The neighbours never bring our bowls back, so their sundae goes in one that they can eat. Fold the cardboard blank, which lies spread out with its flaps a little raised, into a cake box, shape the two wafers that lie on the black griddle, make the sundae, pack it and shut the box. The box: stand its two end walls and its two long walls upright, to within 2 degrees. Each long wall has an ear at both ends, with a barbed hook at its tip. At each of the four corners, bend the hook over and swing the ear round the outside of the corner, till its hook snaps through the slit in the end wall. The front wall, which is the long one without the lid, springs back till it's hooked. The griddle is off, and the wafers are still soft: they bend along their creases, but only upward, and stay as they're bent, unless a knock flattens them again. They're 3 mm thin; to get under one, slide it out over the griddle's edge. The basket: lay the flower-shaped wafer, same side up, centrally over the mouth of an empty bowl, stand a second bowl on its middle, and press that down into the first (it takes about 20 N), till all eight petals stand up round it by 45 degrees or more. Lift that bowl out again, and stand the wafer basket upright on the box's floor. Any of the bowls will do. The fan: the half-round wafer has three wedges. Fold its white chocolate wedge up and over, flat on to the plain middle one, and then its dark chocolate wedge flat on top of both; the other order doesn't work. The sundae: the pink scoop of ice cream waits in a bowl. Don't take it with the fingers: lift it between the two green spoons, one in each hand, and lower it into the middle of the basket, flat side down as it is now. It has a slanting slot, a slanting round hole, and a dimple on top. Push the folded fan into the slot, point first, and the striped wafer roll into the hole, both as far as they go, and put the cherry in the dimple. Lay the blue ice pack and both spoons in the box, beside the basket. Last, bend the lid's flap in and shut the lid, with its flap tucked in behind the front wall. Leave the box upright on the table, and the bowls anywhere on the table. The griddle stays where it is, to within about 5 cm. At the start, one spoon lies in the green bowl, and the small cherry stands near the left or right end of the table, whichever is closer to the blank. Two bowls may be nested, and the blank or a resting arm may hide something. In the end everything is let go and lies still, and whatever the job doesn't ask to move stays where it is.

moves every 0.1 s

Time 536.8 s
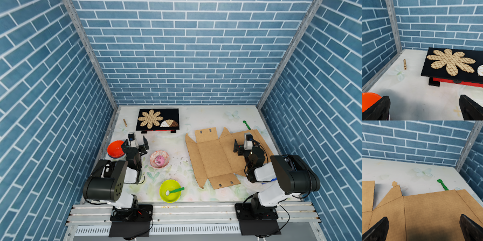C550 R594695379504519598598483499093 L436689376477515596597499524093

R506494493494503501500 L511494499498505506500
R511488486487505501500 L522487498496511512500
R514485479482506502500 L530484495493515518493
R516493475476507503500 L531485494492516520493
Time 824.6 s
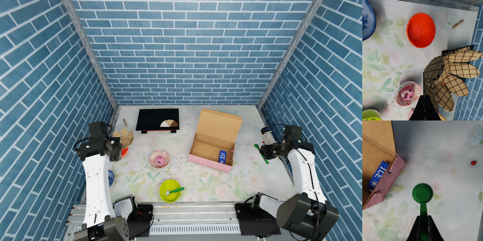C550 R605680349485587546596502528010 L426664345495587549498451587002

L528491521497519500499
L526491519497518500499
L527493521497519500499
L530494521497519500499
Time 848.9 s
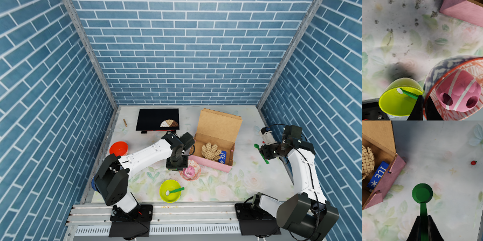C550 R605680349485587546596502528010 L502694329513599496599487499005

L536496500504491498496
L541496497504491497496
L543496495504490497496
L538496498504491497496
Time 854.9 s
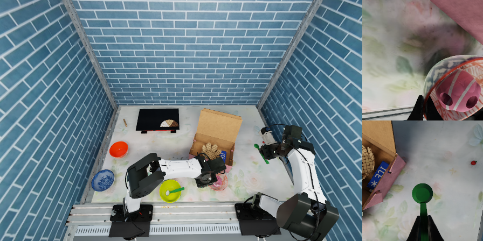C550 R605680349485587546596502528010 L539711320524597506594475522005

L500505497
L499505497
L498504497498500499518
L498504497498500499518
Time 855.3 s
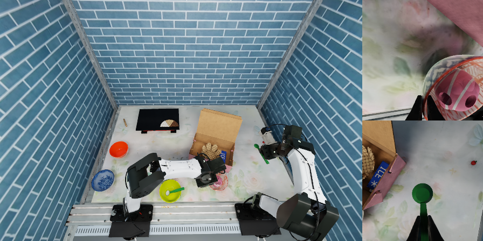C550 R605680349485587546596502528010 L540711320526596506594473522008

L497504496498500500514
L494505495
L492506495497500502500
L492506495497500502500
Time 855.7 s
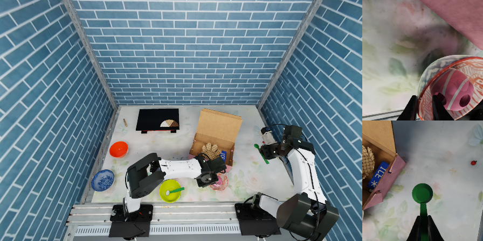C550 R605680349485587546596502528010 L541711320528596507593471522022

L491506494497500503500
L491506494497500503500
L491506493497500503500
L491506492498500504500
L490491493498500502500
L489476495498500500500
L489467496
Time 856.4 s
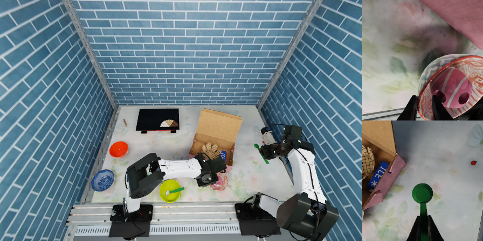C550 R605680349485587546596502528010 L541709320528596507593471522022

L487458494
L483457493
L481469491502507504500
L480481490506513509500
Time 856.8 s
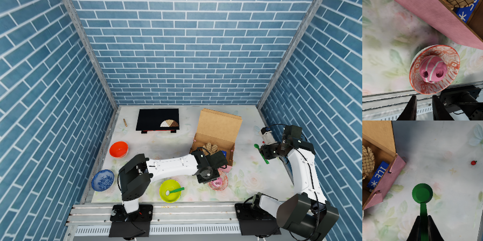C550 R605680349485587546596502528010 L540695320532594509592467519022

L482491490510519513500
L484495490513521514500
L486497490514523515500
L485499492515524516500
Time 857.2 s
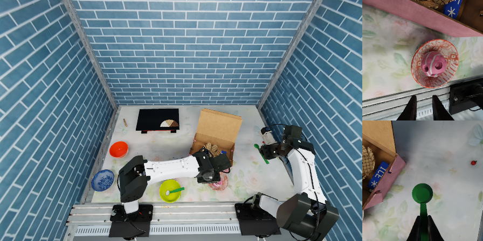C550 R605680349485587546596502528010 L540692318527595516596473497022

L485499495515523517500
L485500496515523517500
L485500496515523518500
L485501497515523519500
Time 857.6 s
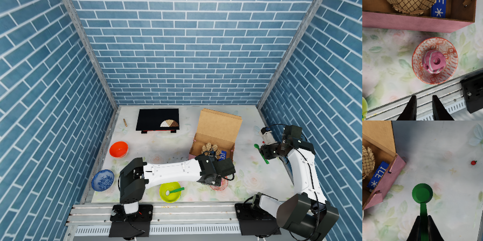C550 R605680349485587546596502528010 L540688317522594525595485472022

L485500497515523519500
L485499498514523519500
L485499498514522519500
L486498499515522519500
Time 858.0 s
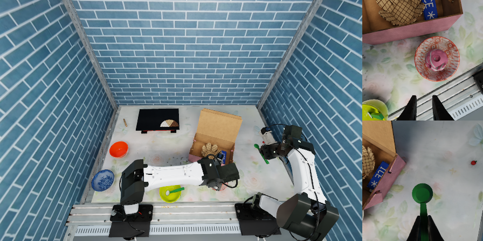C550 R605680349485587546596502528010 L539685316518592534587501452022

L486499498515522520500
L487498498515522520500
L487497499515522520500
L487497500515522520500
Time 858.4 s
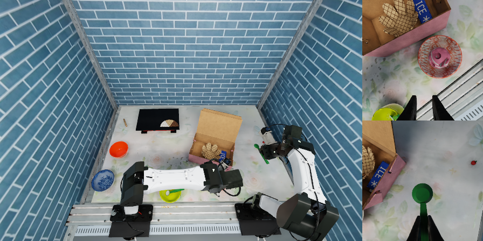C550 R605680349485587546596502528010 L538682314515589543574519436022

L487496500515521521505
L488496500515521521505
L488495500515521522500
L488496500515521522500
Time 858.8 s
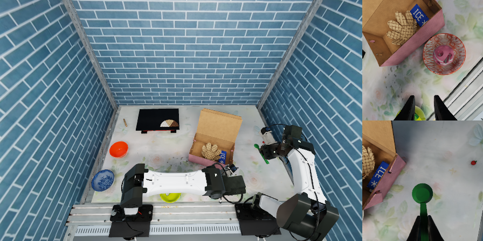C550 R605680349485587546596502528010 L538679314513584552556537426026

L488495500515521522500
L489495500516521522500
L489494500516520523500
L490493501516520523500
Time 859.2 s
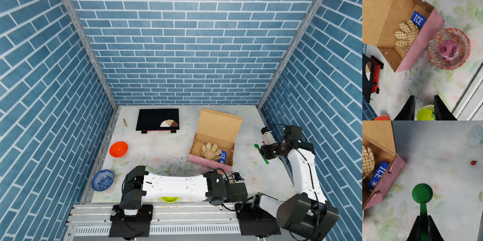C550 R605680349485587546596502528010 L537676313512579561533555423026

R486500497497502503491 L490494501515518521500
R471500493495504507491 L490495502514516520500
R460501490493506510491 L490496501513514518500
R456499488491509512491 L490496501512513518500
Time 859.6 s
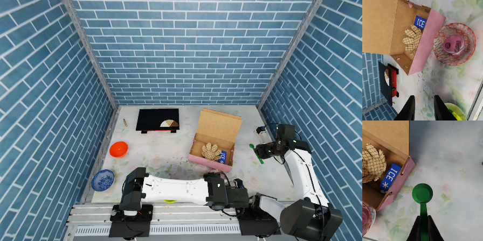C550 R596679349481588544596507527010 L536673312512573568513567426026

R456500486489512513491 L490496500512513518500
R458500487488513513491 L490496500512512518500
R459500488488514512491 L489496500512512518500
R459499489488514510491 L487496501512512518500
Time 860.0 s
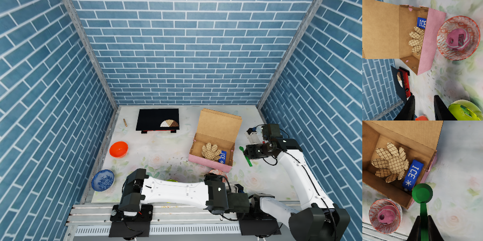C550 R581680345473589536596521519010 L536671312512567573496574433026

R458498491487514510491 L486496501512512518500
R459497492487515509491 L486496501512512518500
R460497493487516508491 L486495500512512518500
R459498491487516507491 L487492500512512517500
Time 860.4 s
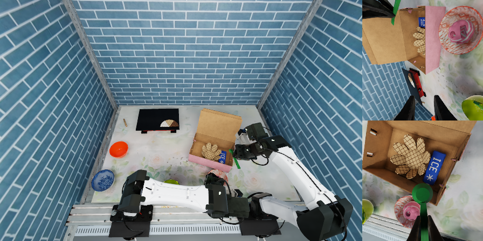C550 R566679342468591527595531508010 L535670312512562578479578441026

R473498494490513504491 L487493501510508513500
R473498495490513503491 L488495501510508513500
R470497495490513503491 L489496502510508514500
R460497493489512503491 L491497501511509515500
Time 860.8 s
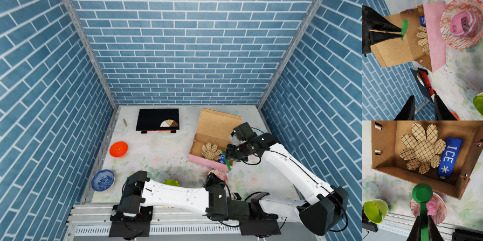C550 R555679339467592520594535496010 L535669312513557581467579449026

R471498495492510502491 L491497501509507512500
R472498495492512501491 L491499501507504509500
R473498495492512501491 L491500501504502506500
R468497495492510501491 L491501500503501505500
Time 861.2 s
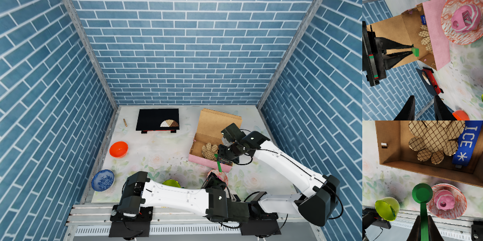C550 R545679337466593514592536485010 L535668312513554583460579454026

R472499496492510500491 L491501500503501504500
R483499499495508499491 L491501500503501504500
R487498499496507499491 L491501500503501504500
R489498499497506499491 L491502500503501504500
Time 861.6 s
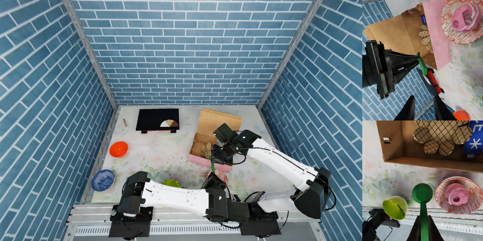C550 R539679336467594511591535476010 L535668312513554583460579454026

R487498499497505499491 L491502500502501504500
R488500498497504498491 L491502500502501504500
R490500499498503498491 L491501499502500503500
R491499499498503498491 L491501500502500503500
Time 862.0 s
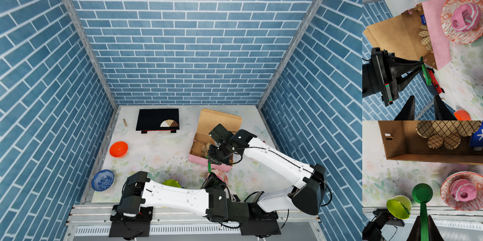C550 R535679335467594509590534472010 L535668312513554583459579455026

R493500498498503498491 L491501500502500503500
R494500496497503498491 L491501500502500503500
R496501496497503498491 L491501500502500503500
R498500498498502498491 L491501500502500503500
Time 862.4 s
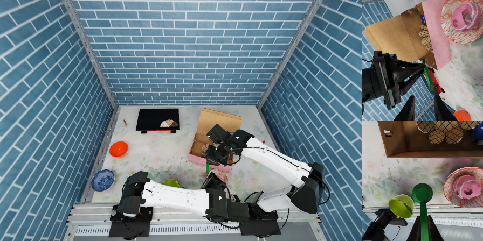C550 R533680334467594508589534469010 L535668312513554583459579455026

L492501499502500503500
L493499500
L495498500
L496498501
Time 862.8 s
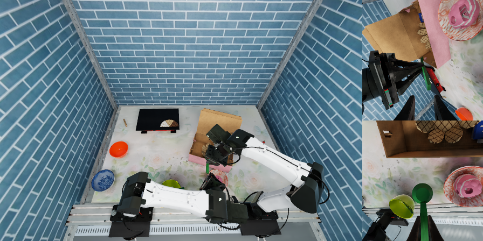C550 R533679334467594507589533468010 L533669312512553584456579456026

L497498501
L497497500
L497497500
L497497500
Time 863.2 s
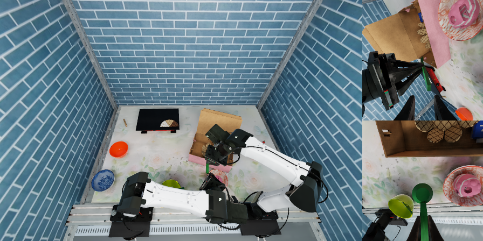C550 R533679333468595507589532468010 L533669312511553584456579456026

L498497500
L498497500
L498497500
L498498500
L498497500
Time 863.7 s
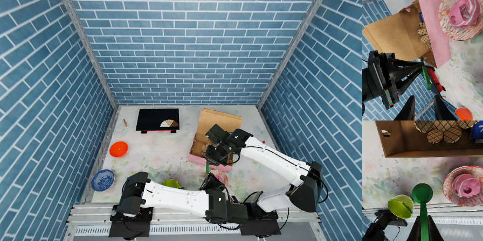C550 R533680334469595507589532468010 L533669312512553584457579456026

L498498500
hold
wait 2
L497504505503500499500
L495508509507500498500
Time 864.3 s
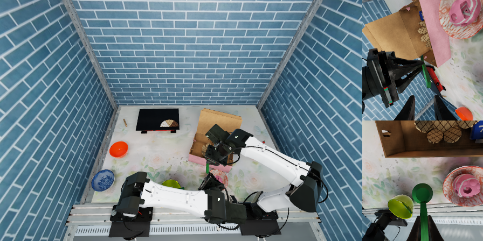C550 R533679334469595507589532468010 L532669312511552585457579457026

L496511512509500497500
L500510513510501495500
L504505510508501495500
L506499507505501495500
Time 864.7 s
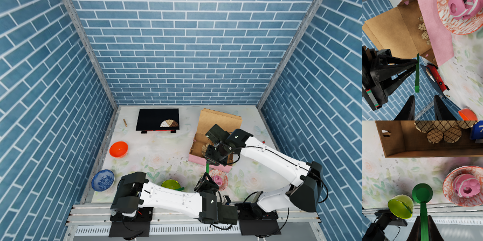C550 R533679334469595507589532468010 L529674315513545589456583465026

L508498510502500496500
L507501513501499497500
L504503513
L504504512
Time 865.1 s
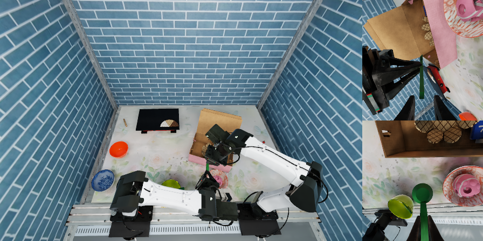C550 R533679334469595507589532468010 L530674317513543589459584465026

L505504510
L505504511499501499500
L504503509
L506503509
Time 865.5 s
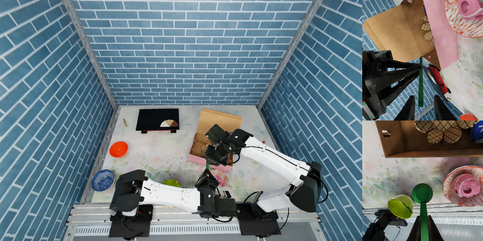C550 R533679334469595507589532468010 L531675319513543589458584466026

L509503508500501499500
L509504507
L506504506
L505504504
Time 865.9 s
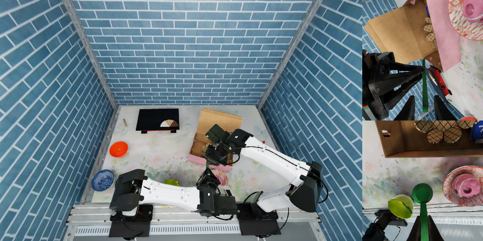C550 R533679334469595507589532468010 L532675320515542589459585467026

L504504504
L503504504
L503504504500500500474
L503504504500500500474
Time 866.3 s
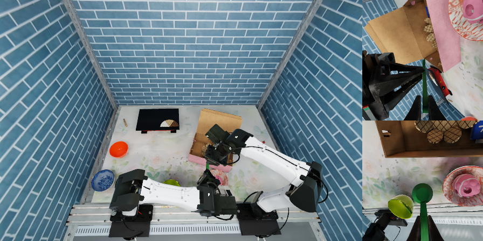C550 R533680334469595507589532468010 L532675320515542589458585467008

L503504504500500500490
L503503504
L503503503
L503503503
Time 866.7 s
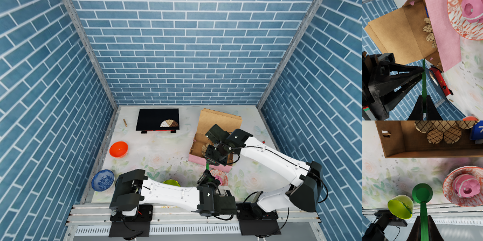C550 R533680334469595507589532468010 L532675321515542590457584467005

L503503504
L503503503
L503503503
L503503503
L503503503
L503503503
L503503503
L503503503
L503503503
L502503503
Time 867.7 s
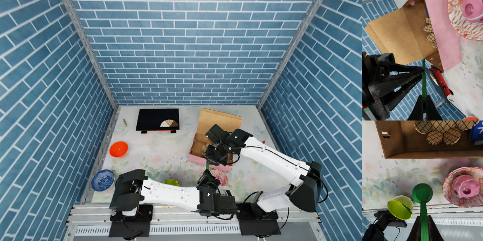C550 R534680334470595508589531468010 L532675321515542590457585468005

L502503502
L502503502
L502502502
L502502502
L502502502
L502502502
L502502502
L502502502
L502502502
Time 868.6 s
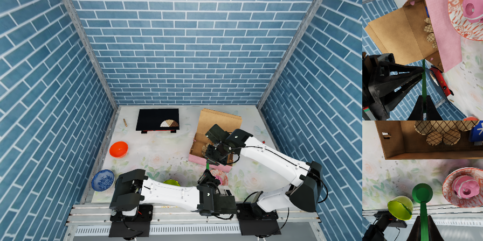C550 R534680334470595508589531468010 L532675321515542590457585468005

L502502501
L502502501
L502502501
L502502501
L502502501
L502502500
L502502500
L501502500
R500501496497500501520 L502503499498500497496
R500501493495500501520 L503503498497500496496
R500501493495500501516 L503503497497500497496
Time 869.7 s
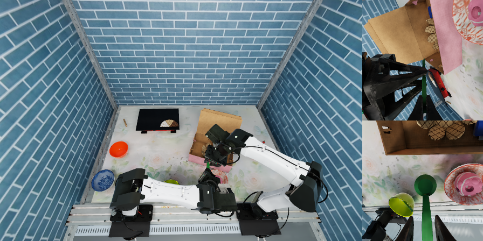C550 R533679333467594505589533468028 L533675322515542589462586466005

R504503498498501498500 L501503494
R510489504501502498500 L499502494500502504497
R515475507504502498500 L497501495501502506497
R518466506504502498500 L497501496502502507497
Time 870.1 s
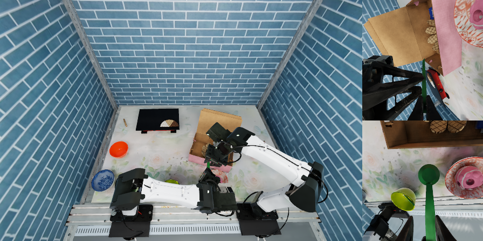C550 R532675332464593502588534467029 L533675323515543589465587465005

R521465505504502497500 L497501495501503507497
R519479502503501496500 L498502494501503507496
R517494500501501494500 L498502494501503507496
R514506501501500492500 L483502493497500506496
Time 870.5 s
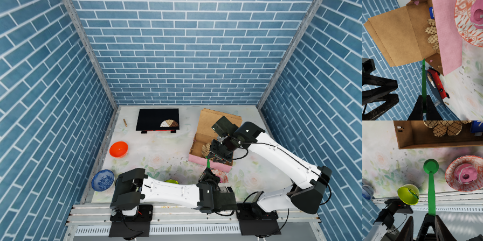C550 R535666332463593504587537467029 L533675323515543589465587465005

R510508504502500493500 L468502491494498505496
R508509506504500493500 L454502489490495504496
R507509507504500493500 L455499490491496503496
R507509508504501493500 L452497490490494502496
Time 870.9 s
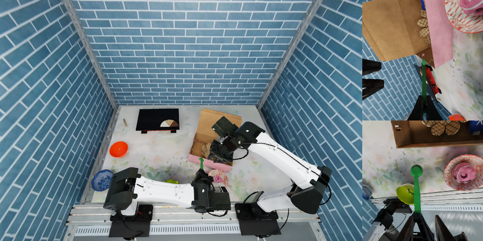C550 R535667331463593504587536467029 L525676322511549586469584456005

R507509507504501494500 L449499490488493502496
R507509508504501494500 L446502490487492503496
R508509508504501494500 L442502491485490502496
R508509508504501493500 L441502491483489501496
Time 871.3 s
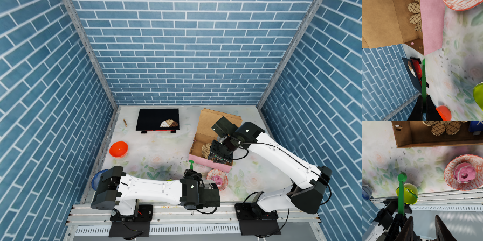C550 R535666331463593504587536467029 L512676321505560580478579443005

R508509507504501493500 L452502491486491502496
R508509507504501493500 L454502491485490502496
R508509507504501493500 L455504491483489501496
R499519501504496500500 L453504493482487500496
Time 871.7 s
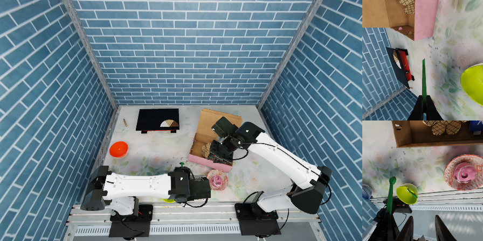C550 R534667331463593504587536468029 L501676321499571571493570429005

R490529493504491506500 L454502493481487498496
R490526493503491507500 L466502491485492501496
R482521492504489513500 L471501492485493499496
R474519492506487518500 L475499493484492498496
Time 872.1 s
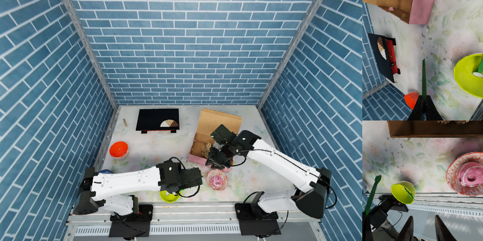C550 R532676327457590500587542475029 L493676322495580559509560420005

R479517493505489514500 L479497494487494498496
R476517492505487515495 L481495495487494496496
R471517494507486518495 L483495496486493495496
R470525489507483520500 L483496503484490493496
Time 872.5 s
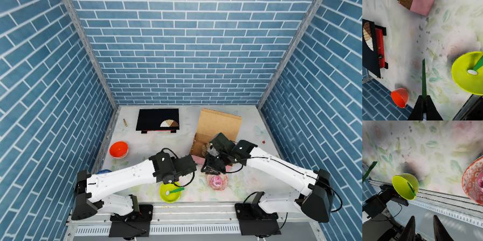C550 R526684321445583494583554485025 L488676325494587549526549417005

R468527487507482522500 L486496506483490491496
R465525489508482523500 L490498507483491491496
R464524490508482524500 L495499508483492490496
R471515496507487518500 L501499502487497493496
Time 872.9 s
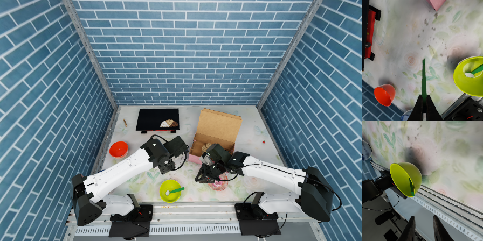C550 R519694315433572484573568499025 L483675332496593536548533419005

R470513498509488519500 L503500506487497493496
R468510498512487522500 L503499511486496491496
R474508499511490518500 L503497521486493489496
R483503502509494512500 L505497522488494489496
